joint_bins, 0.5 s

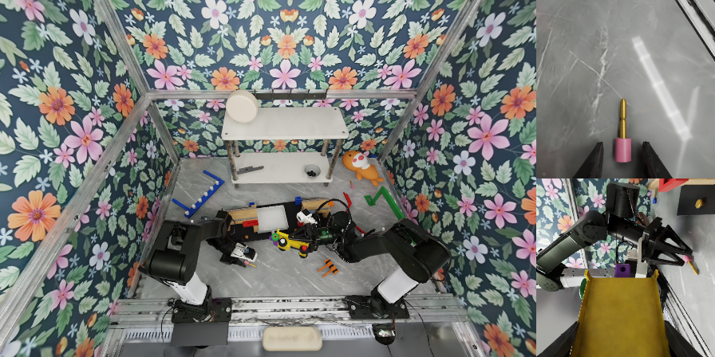R joints 32 95 22 66 -64 84, 191 -10 159, -12 99 -6, -1 -6 -100, 68. L joints -11 94 37 -42 39 105, 169 168 19, -25 -57 -78, -92 40 -1, 35. Camera -125 84 908, 63 -1 -78, -2 -100 0

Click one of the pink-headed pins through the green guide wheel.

128 128 128 128 128 128 139 128 128 128 128 128 128 0
